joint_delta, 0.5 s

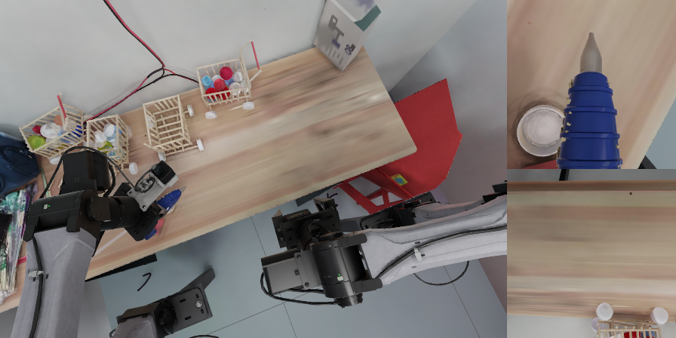R joints 84 89 69 -72 33 -93, 114 -60 148, 52 -9 -85, 7 100 -7, 75. L joints -9 79 58 -64 19 52, 226 221 120, 1 -32 -95, -88 -45 14, 25. Camera 104 45 760, 20 -8 -98, -36 -93 0

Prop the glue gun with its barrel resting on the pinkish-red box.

R500500500500500500501 L576452453493417564489
